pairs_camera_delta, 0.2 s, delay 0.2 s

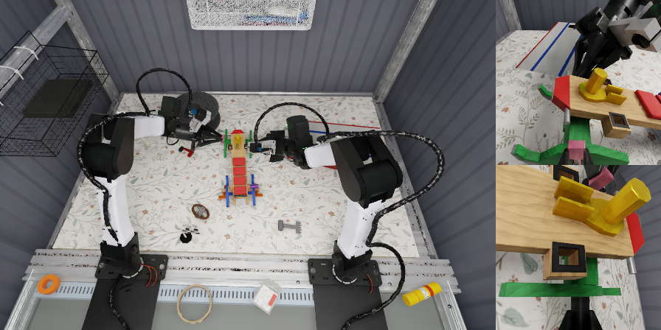R 36 -74 941, -73 -15 67, 2 -98 -20, 13. L -99 -93 925, 97 16 20, -2 83 -55, 11. Camera 818, -1 -56 -83

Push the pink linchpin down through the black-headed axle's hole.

R: position x=+0 y=-1 z=-1 rotation rx=+0.2 ry=-0.2 rz=-0.2 grip=-13 | L: position x=+0 y=+6 z=+8 rotation rx=-0.3 ry=-0.1 rz=+0.0 grip=-11
